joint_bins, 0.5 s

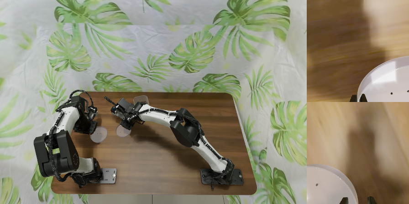R joints 59 140 115 -41 -2 -5, 284 183 21, 17 37 -91, 90 -43 -1, 20. L joints 14 81 50 -60 0 25, 208 362 64, -1 0 -100, -18 -98 0, 3. Camera -143 8 919, 54 2 -84, 1 -100 -2

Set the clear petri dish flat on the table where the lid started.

128 129 130 127 128 128 26 128 128 128 128 128 128 0
